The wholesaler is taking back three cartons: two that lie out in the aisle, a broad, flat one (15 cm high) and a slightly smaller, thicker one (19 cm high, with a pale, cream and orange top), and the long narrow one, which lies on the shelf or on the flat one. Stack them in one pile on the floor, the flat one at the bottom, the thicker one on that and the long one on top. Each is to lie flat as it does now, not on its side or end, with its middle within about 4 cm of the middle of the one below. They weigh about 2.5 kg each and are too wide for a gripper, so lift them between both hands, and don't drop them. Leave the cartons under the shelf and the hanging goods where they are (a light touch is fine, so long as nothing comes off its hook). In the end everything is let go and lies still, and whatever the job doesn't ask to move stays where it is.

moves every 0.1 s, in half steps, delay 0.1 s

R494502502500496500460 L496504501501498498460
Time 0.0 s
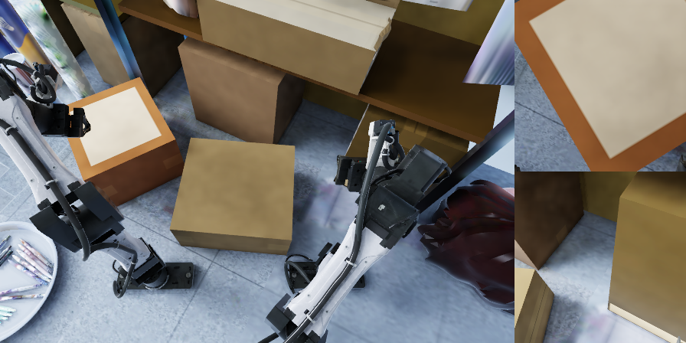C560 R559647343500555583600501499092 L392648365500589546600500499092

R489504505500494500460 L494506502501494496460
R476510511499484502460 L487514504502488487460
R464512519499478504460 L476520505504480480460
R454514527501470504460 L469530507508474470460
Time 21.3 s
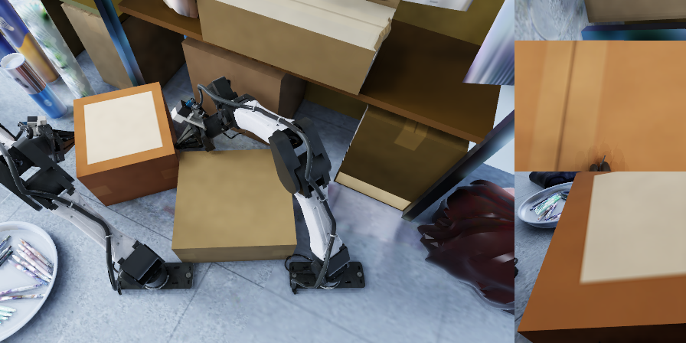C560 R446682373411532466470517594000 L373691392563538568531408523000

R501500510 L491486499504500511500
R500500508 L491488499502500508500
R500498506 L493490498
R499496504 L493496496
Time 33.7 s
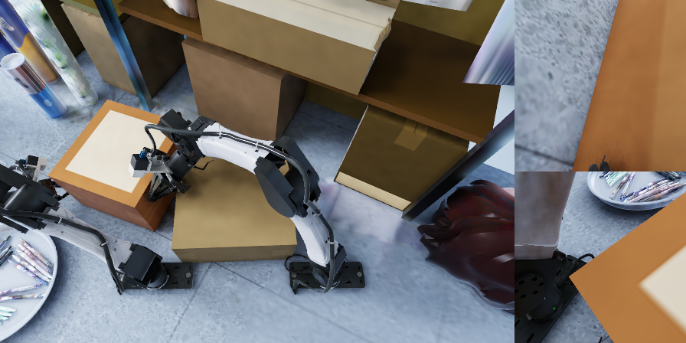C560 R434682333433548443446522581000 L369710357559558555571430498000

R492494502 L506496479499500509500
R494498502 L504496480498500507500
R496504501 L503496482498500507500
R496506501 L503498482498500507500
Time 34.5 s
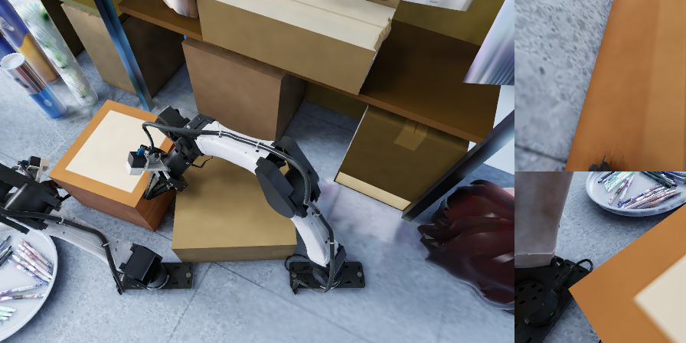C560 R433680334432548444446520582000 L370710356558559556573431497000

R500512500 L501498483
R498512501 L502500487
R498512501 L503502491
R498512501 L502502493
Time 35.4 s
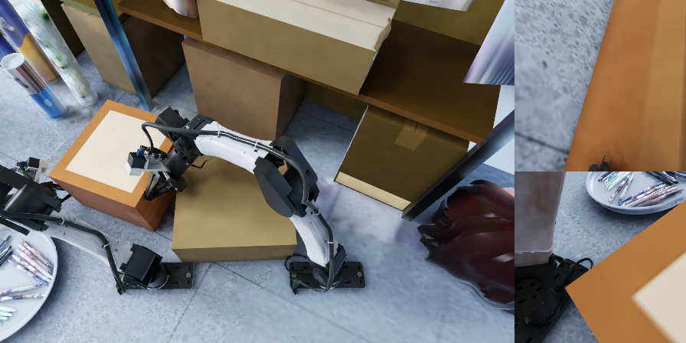C560 R433681334433548443446522581000 L370710354557561556574433498000

L503502497
L504502499
R499500502 L504502499
L506502498
R493498504502498501500 L511504495497502497500
R490494507 L517506493496502495500
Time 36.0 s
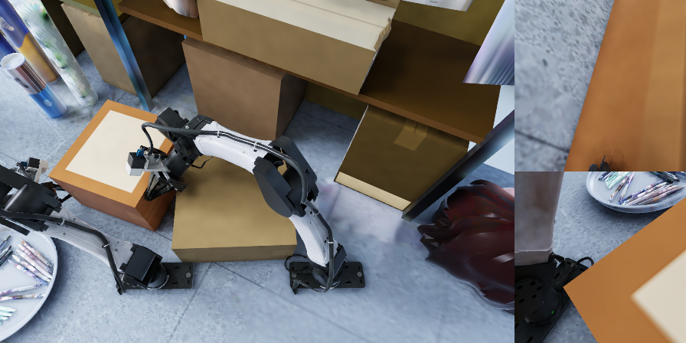C560 R433681334434548443446523581000 L370710354557561555574433498000

R486490509506498506500 L526510490493504492500
R482486510510498512500 L536512487488506489500
R478480511511498515500 L543514483485508486500
R476474511514498517500 L546518480482510482500
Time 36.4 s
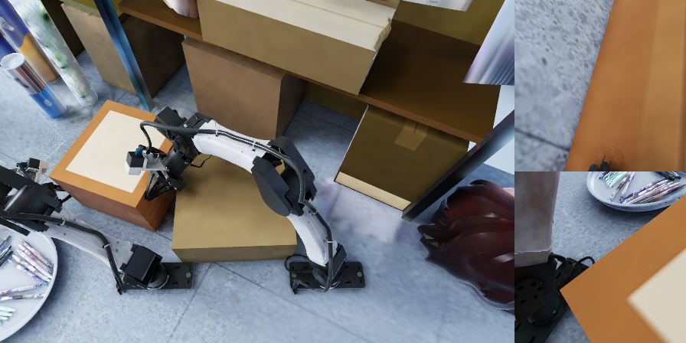C560 R433681334434548442447524581000 L370709354556561556575434497000

R474464512513496521500 L550518478481510481500
R472452511514496525500 L554520477480512481500
R467446514518496526500 L552520478480510481500
R461440516521498529500 L552520478481510481500
R454436520528500531500 L549518481484510482500
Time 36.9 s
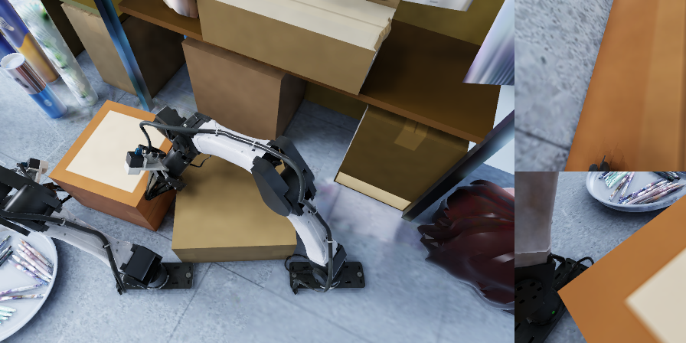C560 R433681334434549442447524581000 L370709354556561556575434497000

R447432525533500532500 L545518484486508483500
R440430531537502533500 L543516485488508483500
R435428534540504534500 L542516487488506483500
R441438533537504531500 L546516486488506481500
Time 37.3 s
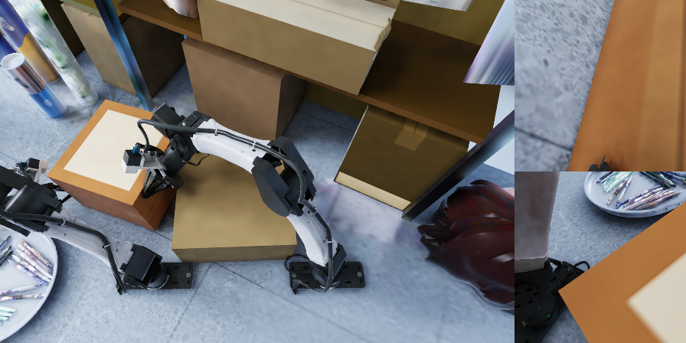C560 R430678335433548444445519582000 L369709354555561557576436496000

R445448532533506527500 L548516487487506479500
R449456530534508521500 L550514487487508479500
R449462532533510519500 L550514487487508479500
R453468531532510517500 L553514488485508477500
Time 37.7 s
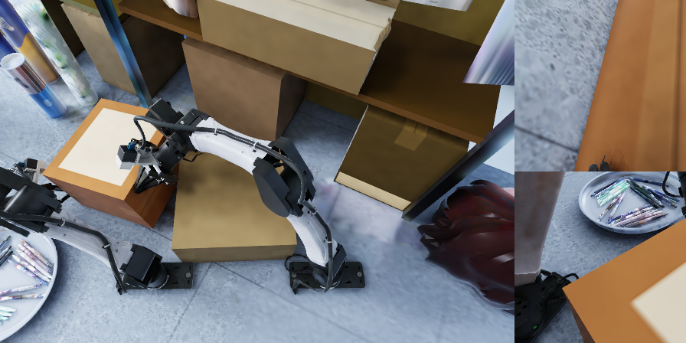C560 R427674336429545446444511582000 L368709354553561558578437495000

R451470532532510515500 L553514488485506477500
R452474534534512515500 L553512490487506477500
R454476533531512513500 L553512490487506477500
R457482532529512512500 L555512489486506475500
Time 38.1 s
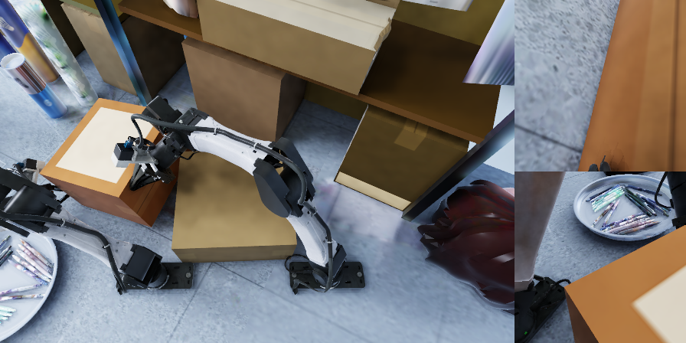C560 R425671337427544447444505583000 L367709354552561559579438494000

R459486531528512508500 L557512489486506475500
R461488531528512508500 L555512489486506475500
R461488531528512508500 L557512489486506475500
R463492530528512508500 L558512491484506474500
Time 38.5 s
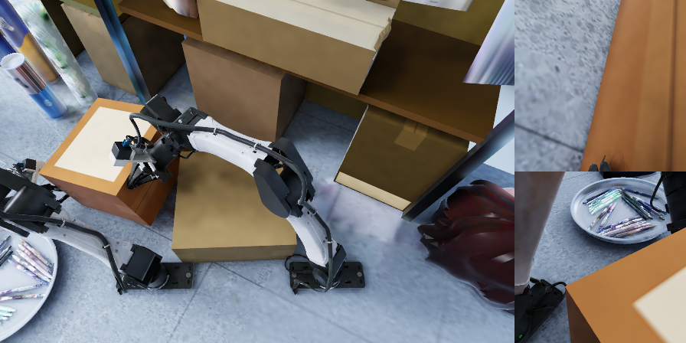C560 R424671337427544448444504583000 L367710354552561559579439494000

R463492530528512508500 L558512491484506474500
R465492530526512509500 L558512491484506474500
R465492530525512507500 L558512491484506474500
R467494529525512507500 L558512491484506474500
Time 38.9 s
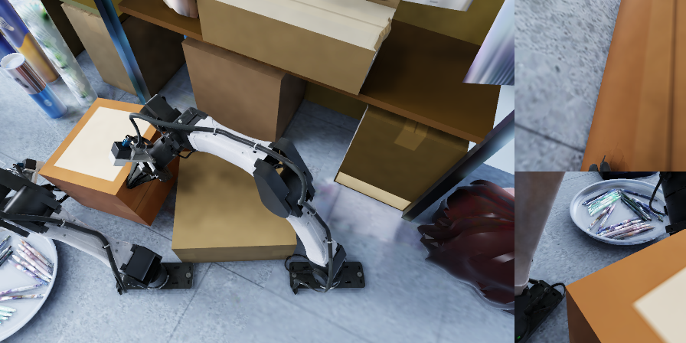C560 R424670337426544448444503583000 L367710354552561559579439494000

R467496529525512505500 L558512491484506474500
R467496529525512505500 L558510491484506474500
R465494528527512506500 L558510491485506473500
R461492529530512508500 L558512491485506473500
R455490531532514509500 L556510493488506474500
R449486532535514510500 L556510493488506474500
R444484536537518512500 L557510495490506474500
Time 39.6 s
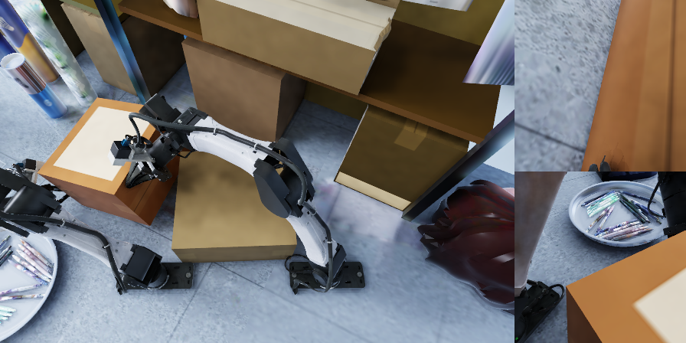C560 R423670337426543449444502583000 L367710354552561560579439493000

R443484538539520511500 L558508497492506473500
R448482541539522511500 L564508497496506472500
R453482544538522509500 L570506495498506471500
R456478547538524509500 L580506494497506470500
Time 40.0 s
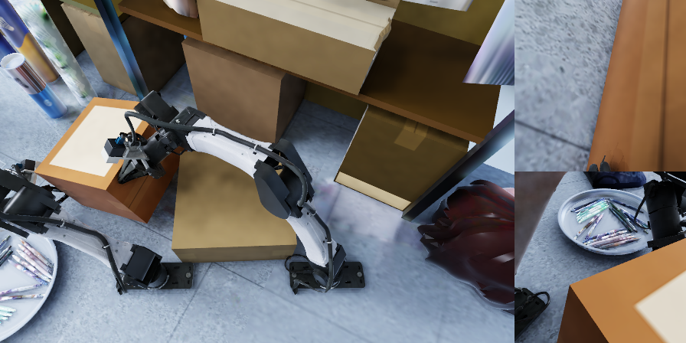C560 R419666339422542453446493584000 L366710353550561561581442491000

R461476552538524509500 L588504494496506468500
R466474552536524510500 L594502494488498460500
R470478551535522510500 L597502495479492452500
R472486546531520507500 L593498497477492451500
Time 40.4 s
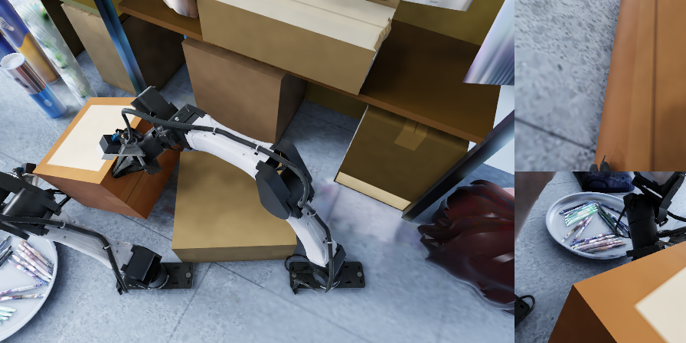C560 R418662341419542458448486584000 L368711352549560563582443490000

R475496541526518504500 L589494502473486446500
R479504534523518501500 L581490506473480446500
R480510529521516500500 L576486510473478447500
R480514525520514498500 L573482513477478451500
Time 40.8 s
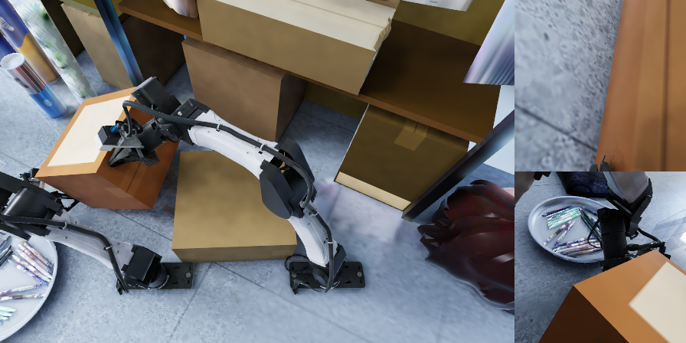C560 R417656346415540464453477585000 L374713349552560560573432505000

R481520520518512497500 L564478518485484459500
R482524516516510497500 L559474522491488465500
R483528512513510496500 L552472526499492469500
R482532510511508495500 L549472529502494472500
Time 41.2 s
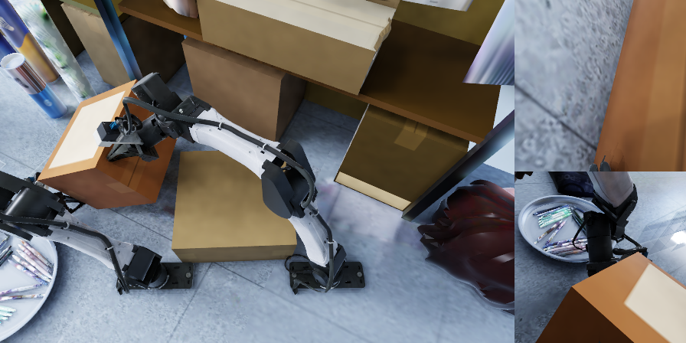C560 R417655347414539467455474585000 L376714348553561559568428515000

R484534509510508493500 L547472530504496474500
R483534507510508493500 L545472530505496475500
R483534507510508493500 L545472530505496475500
R483534507510508493500 L545472530505496475500
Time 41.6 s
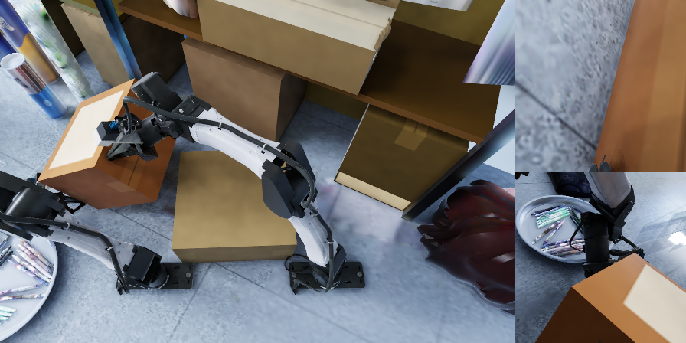C560 R417654348414539468456473585000 L377714347553562558567427516000

R483536507510508493500 L545472530507496475500
R483536507510508493500 L545472530507496475500
R483534507510508493500 L547472532507496475500
R483530507510508493500 L550470533509496474500
R485528511511508495500 L554470534509494476500
R485526513513508494500 L557468537511492476500
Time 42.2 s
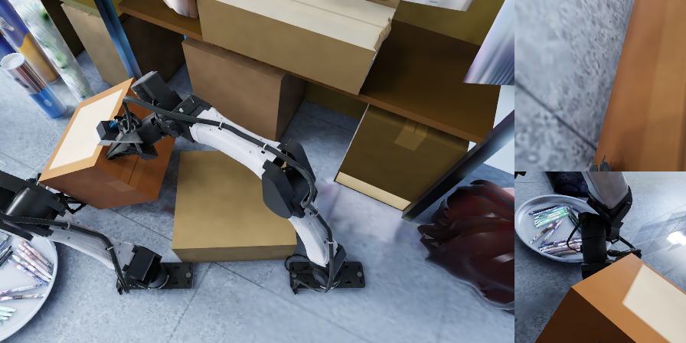C560 R416653348413539469457471585000 L378715347554562558566427517000

R487526512513508494500 L562464539516488476500
R488524516513508494500 L567462540520486477500
R490528516512508492500 L567458542524484476500
R492528515512506492500 L567454547528482475500
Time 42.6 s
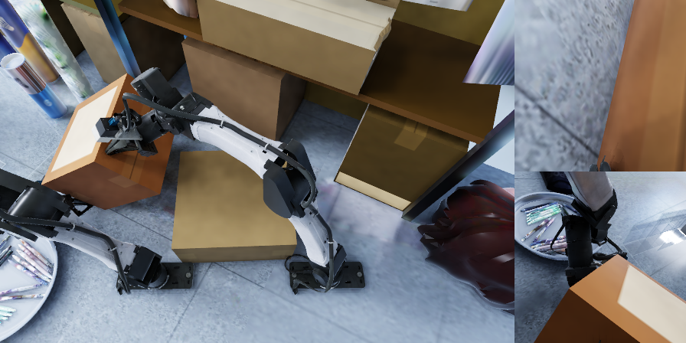C560 R417652350413540472458468585000 L383716346552562559565427520000

R490532514512506492500 L561450548528478475500
R489536512510504493500 L556446548528476475500
R490538509510504493500 L555444548528474475500
R492540507508502491500 L551442551530474474500
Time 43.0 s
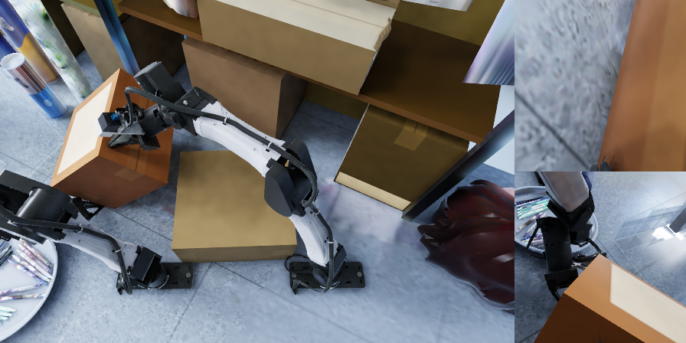C560 R418650354412540476461465585000 L389717345548560564559424527000

R490542503508502491500 L541440552532480475500
R490544501506500492500 L539438553536484474500
R492546500505500490500 L536436556538484474500
R492546500503500491500 L538436555540484473500
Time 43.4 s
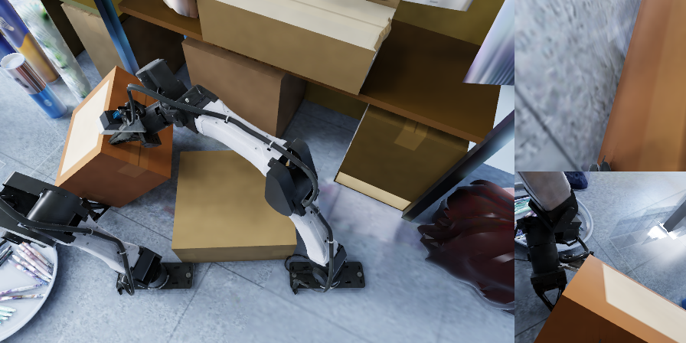C560 R419649355411540478461461584000 L393717345543561567555424533000

R491546499503500491500 L536434556540486473500
R493546498501500489500 L534432556542488473500
R494548500501500489500 L534430556544486472500
R493548498501500489500 L532430557544488472500
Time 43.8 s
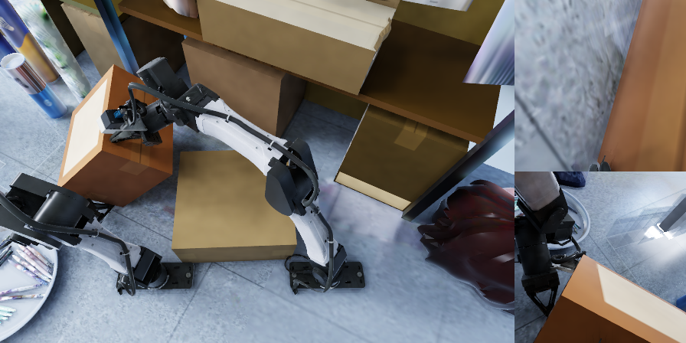C560 R419649357411540479462459583000 L396717345540560569553423536000

R493550496499500490500 L528428556544490472500
R494550495498500488500 L526426557544492474500
R494550494498500488500 L521428556545492476500
R492550494498500488500 L521428556545494478500
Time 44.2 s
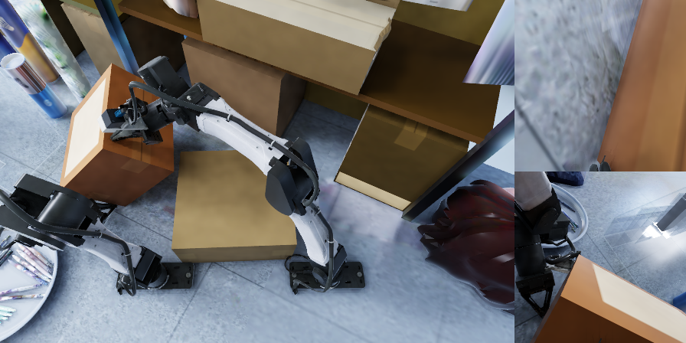C560 R419649357411540480462458583000 L397717345540559570551422537000

R491552492496500489500 L517428555545494478500
R491550492496500489500 L517428555545494478500
R491552492496500489500 L517428555545496478500
R491552492496500489500 L517428555546496480500
R493552492496500489500 L517428555546496480500
R491552492496500489500 L517428555546496480500
R491544490497500490500 L515436548540496481500
R493536490498498492500 L513446542533496484500
R492526488498498494500 L511454534528498487500
R492518488497498497500 L511462528524498489500
R492510488498496499500 L509470522519498492500
R491502486 L507480517513500494500
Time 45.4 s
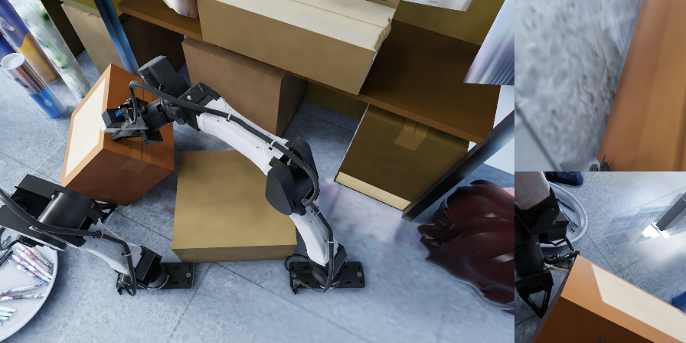C560 R419648357411540480462458583000 L398717345540559570550422538000

R496504489 L505488511508500498500
R501504489 L502496506504500499500
R507506489498498499500 L500494506
R512506490 L497492509
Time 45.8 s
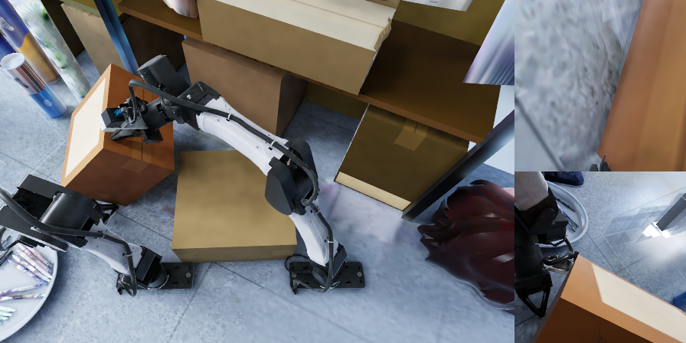C560 R419648357411541480462458583000 L399717344540561569550423539000

R516508491 L495492512506500500500
R522508491497500497500 L495492512506500500500
R523506493 L495492512506500500500
R523506493498502499500 L495492512508500500500
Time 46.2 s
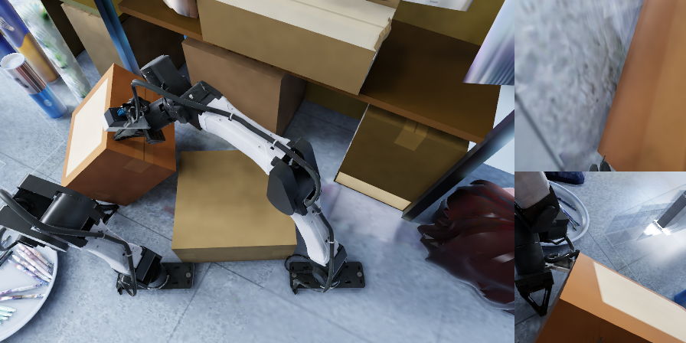C560 R421649357411541480462460583000 L399717344540561568550423539000

R523504493 L495492512508500500500
R525504492498502499500 L495492512508500500500
R520500492 L495494510
R520500492498502499500 L494496508
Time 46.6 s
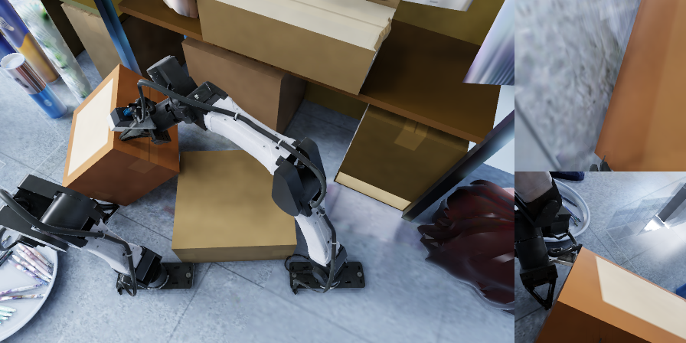C560 R424649358411542481463461584000 L399717344540560569550422538000

R514498491 L494496508
R512496490 L496496507
R507496489 L496496507
R507494489 L495496506
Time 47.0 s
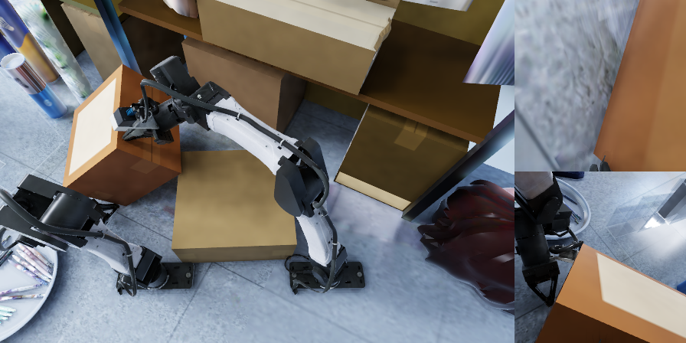C560 R426650358412543481464462585000 L399717344541560569550422538000

R507494489 L497496505
R507494489 L497496505
R505494490 L497496503
R503494491 L497496503
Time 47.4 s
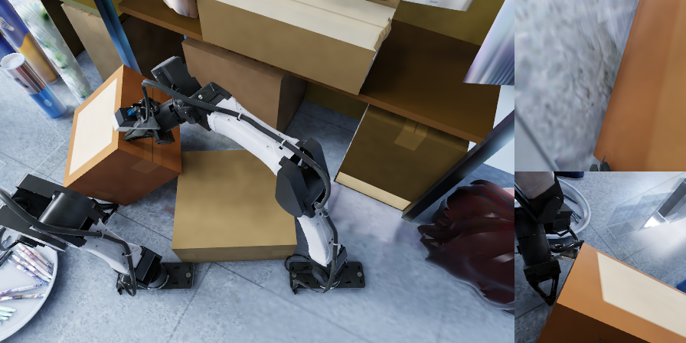C560 R426650358412543482464462585000 L399716345541559570550422537000

R502494493 L497496503
R500494494
R501494496
R499496496
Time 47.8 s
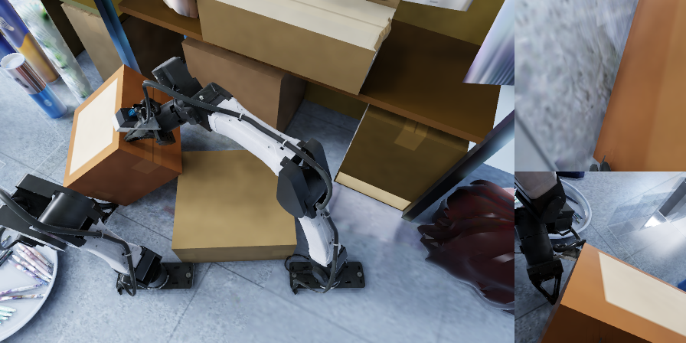C560 R427650357412543481464462585000 L398716345541559570550422537000

R499496496
R499496498
R499496498
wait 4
R503492497
R507486496503498503500
R520480496501502502500
R532478501499504502500
R537498520488514495514
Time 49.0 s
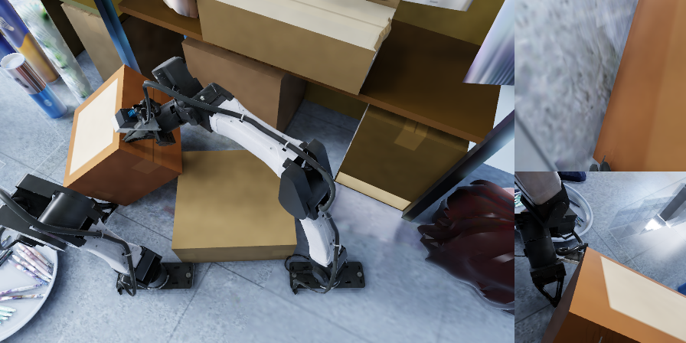C560 R428648355411542481464462585000 L398716345541559570550422537000

R536520537478522490509
R537542553470530484512
R539552565467534481506
R542552569467538481512
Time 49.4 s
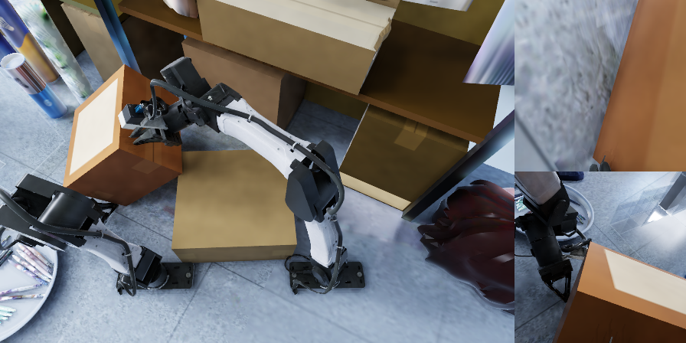C560 R432649357412543483468472591014 L398716345541559570550422537000

R542554569468538478509
R545564572468542478513
R548566575470542478509
R551574578472544477512
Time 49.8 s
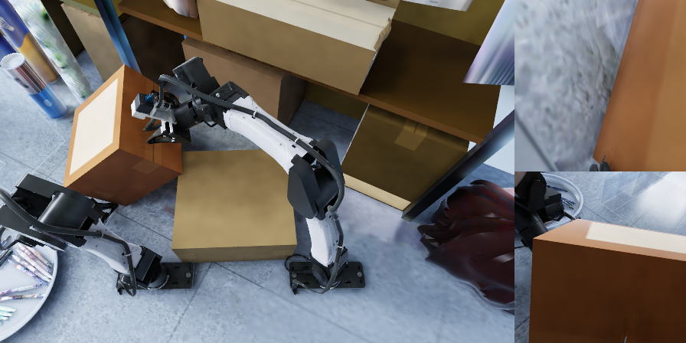C560 R437656364413548489481489598031 L398716345541559570550422537000

R550572583477544480509
R550580583483542480512
R551580585490540480509
R549584583499534482513
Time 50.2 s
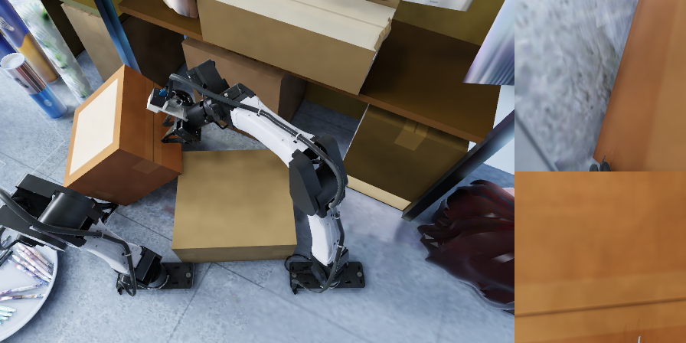C560 R443664373416554498499501600047 L398716345541559570550422537000

R546586582507528483509
R538574564505520484500
R533576559510514484508
R526576559517508486508
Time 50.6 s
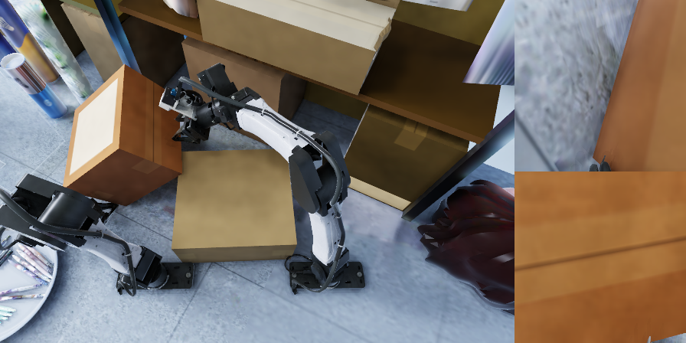C560 R448671381418557509509498600059 L398716345541559570550422537000

R528584556519504486500
R527580548514504485500
R524574543513502488500
R517566541512500490500
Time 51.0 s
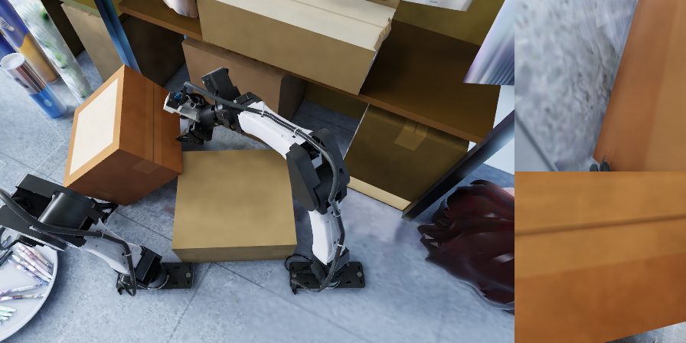C560 R449676385419556514509489599064 L398716345541559570550422537000

R516566539510500491500
R517568535508502491500
R516566533506502492500
R517560528503502491500
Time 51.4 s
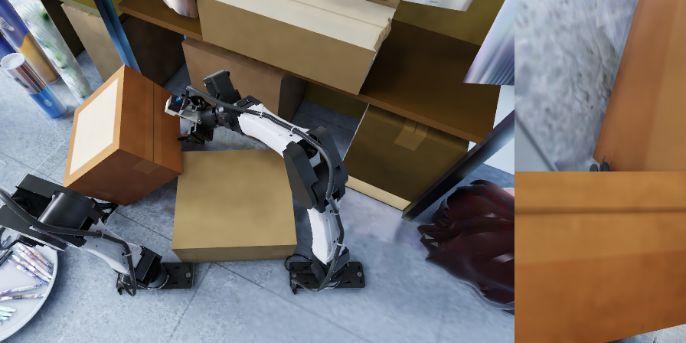C560 R449679387418554516507481598064 L398716345541559570550422537000

R515558529502500493500
R513558528503500495500
R514556525
R514554519498502492500
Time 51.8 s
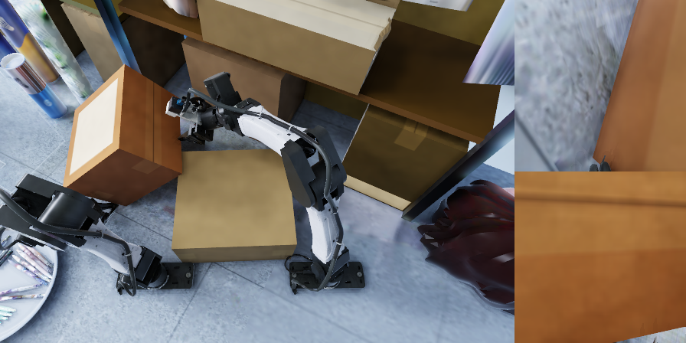C560 R448680389417553517506478597064 L398716345541559570550422537000

R514554517496502493500
R514552517496502493500
R514554517495502491500
R514552517495502491500
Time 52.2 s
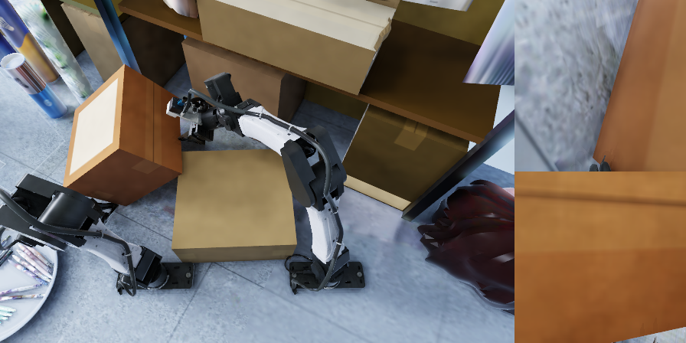C560 R448680389416552517506478597064 L398716345541559570550422537000

R514550517497502490500
R508542512498502492500
R503522503
R500494500
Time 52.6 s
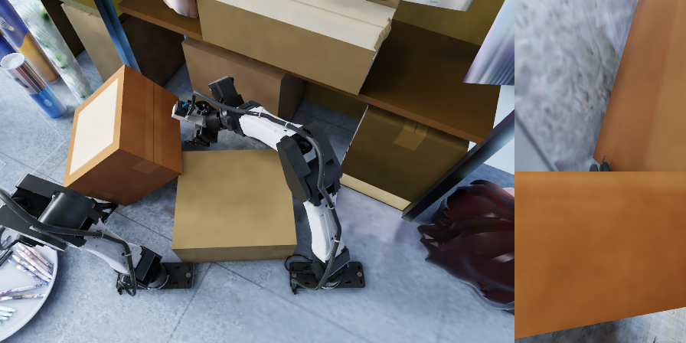C560 R451688392419556516506481598064 L398716345541559570550422537000

R498480501
R500480500
R498480499
R498480499
R498480499
R498480499
R499482498
R500484500
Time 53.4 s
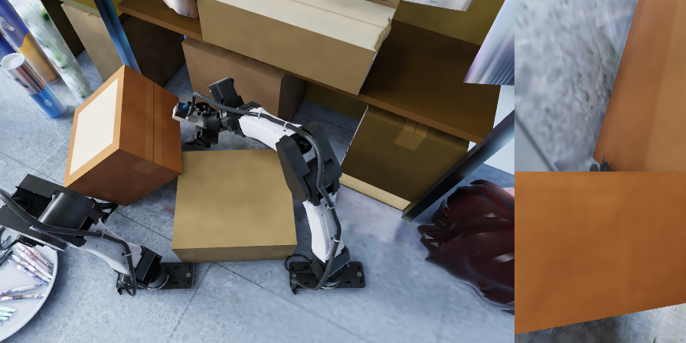C560 R451689392419557516506480598064 L398716345541559570550422537000

R498488499
R498496501
hold
hold
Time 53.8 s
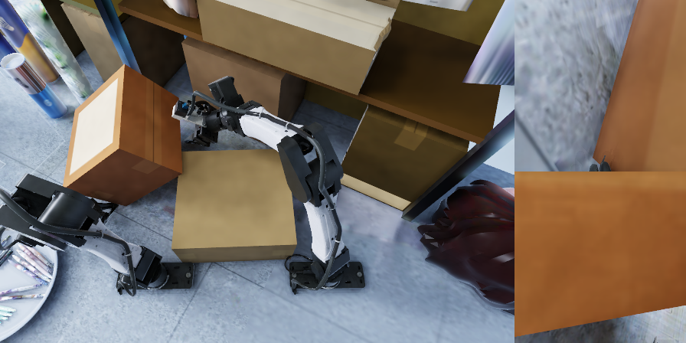C560 R451687392419556517506479598064 L398716345541559570550422537000

hold
R498502501
R496502499499498502500
R491510497497496509500
R486516494496492514500
R483532484488488516500
R483552478480484517500
R480562475475482520500
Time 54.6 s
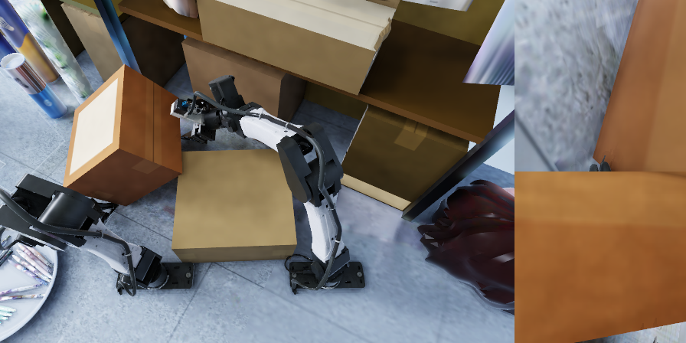C560 R448684393413547517505475597064 L398716345540559570550422537000

R476568470471480521500
R484560467472484513500
R485556465470484511500
R481558464468482512500
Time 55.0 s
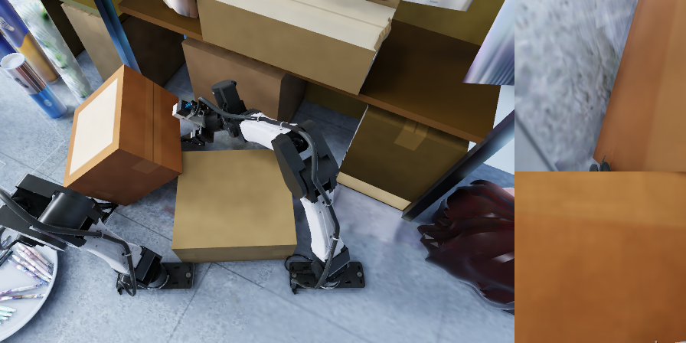C560 R446686393408538512504478598065 L398716345540559570550422537000

R478562461467480514500
R481562458469482507500
R479562452466480506500
R476562449465476509500
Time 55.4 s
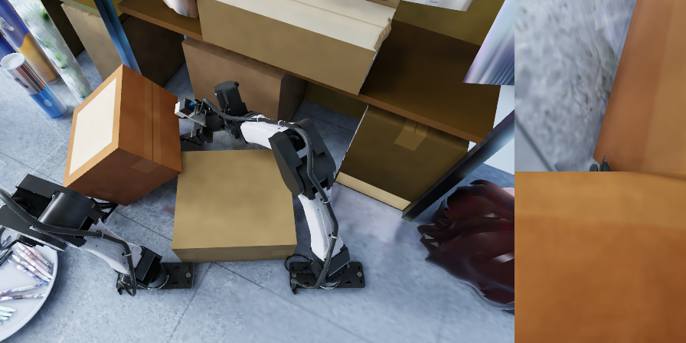C560 R445686393405531508502482598065 L398716345540558571550422536000

R473562447464474511500
R474562443464474507500
R474562441466474504500
R474560441468474499500
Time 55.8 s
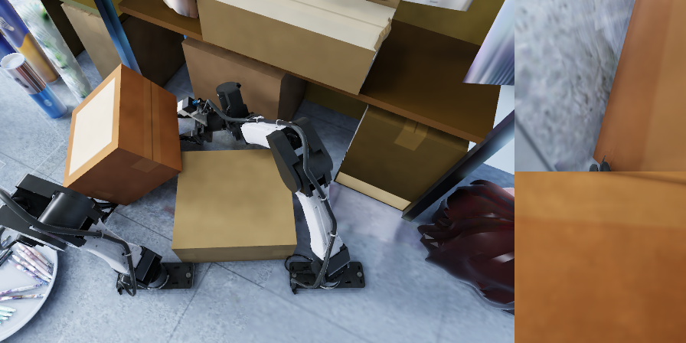C560 R444686394403525504500484599065 L398716345540558571550422536000

R474560441470476499500
R474554443474478497500
R488538466483486499500
R495528478487490500500
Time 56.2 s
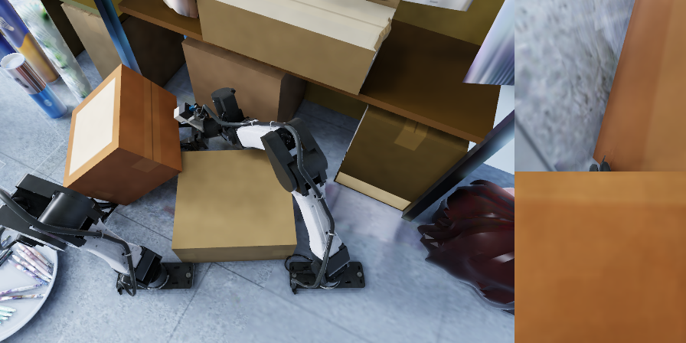C560 R441690389403525496494493600065 L398716345540558571550422536000

R496530480489490499500
R497526482491492499500
R500522492494496500500
R502516501
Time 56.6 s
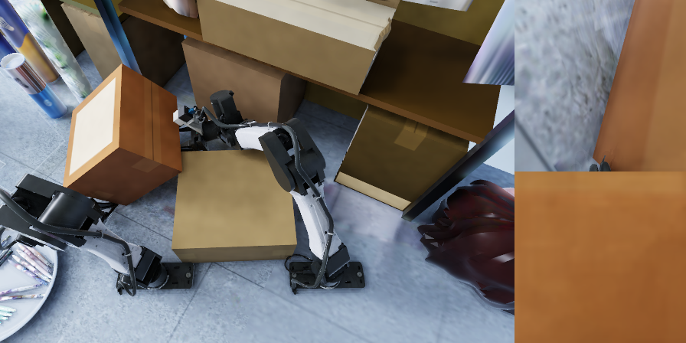C560 R440692385403524489488497599065 L398716345540558571550421536000

R504512507
R504510507
R504506507
R504504507
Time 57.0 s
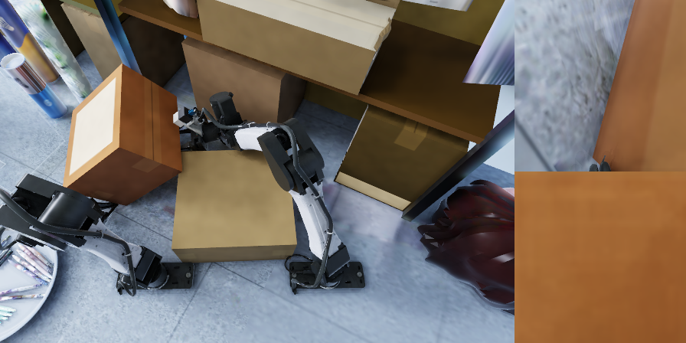C560 R440693385403523489488498599065 L398716345540558571550421536000

R504506505
R503504503
R501504504
R501502504
